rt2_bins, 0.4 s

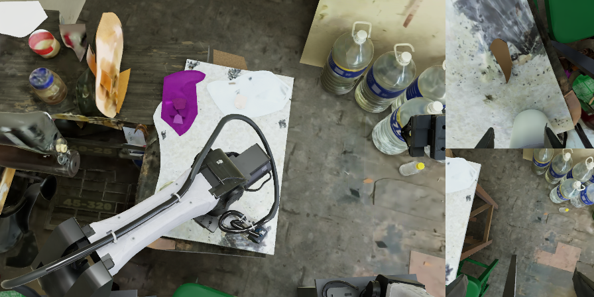R 273 -354 330, 47 -2 -88, -1 -100 1, 92. L 203 25 107, -3 8 -100, -79 61 8, 42. Camera 51 3 915, 34 -1 -94, -5 -100 -1

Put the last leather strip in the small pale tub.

0 128 128 128 128 128 128 0 118 110 81 129 125 163 139
